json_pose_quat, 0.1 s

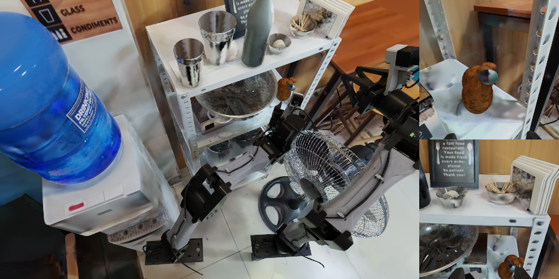R 315 -308 37, 91 41 -9, 41 -91 0, 42. L 429 -249 -231, 91 -37 -17, -38 -92 -5, 57. Camera -83 47 458, 50 0 -87, -5 -100 -2
{"right": {"position": [0.315, -0.308, 0.037], "rotation": [0.141, -0.721, -0.156, -0.660], "gripper": 0.042}, "left": {"position": [0.429, -0.249, -0.231], "rotation": [0.106, 0.747, -0.166, 0.635], "gripper": 0.057}}

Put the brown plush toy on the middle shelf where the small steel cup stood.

{"done": true}
